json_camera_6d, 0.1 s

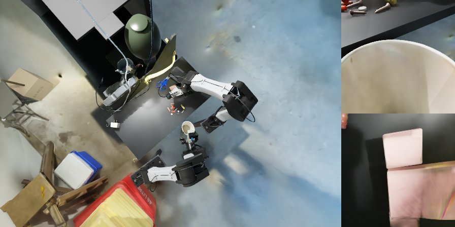R 76 -141 945, -4 2 100, -48 -88 0, 20. L 105 99 1008, -15 -91 39, 99 -14 7, 69. Camera 964, 0 -11 -99
{"right": {"position": [0.076, -0.141, 0.945], "rotation": [-0.877, 0.477, -0.048, -0.478, -0.878, 0.000], "gripper": 0.020}, "left": {"position": [0.105, 0.099, 1.008], "rotation": [0.015, -0.394, -0.919, 0.988, -0.137, 0.075], "gripper": 0.069}}

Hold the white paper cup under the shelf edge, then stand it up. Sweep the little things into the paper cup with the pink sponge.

{"right": {"position": [0.060, -0.148, 0.940], "rotation": [-0.820, 0.570, -0.053, -0.568, -0.821, -0.050], "gripper": 0.008}, "left": {"position": [0.114, 0.104, 1.032], "rotation": [-0.027, -0.360, -0.933, 0.987, -0.160, 0.034], "gripper": 0.067}}
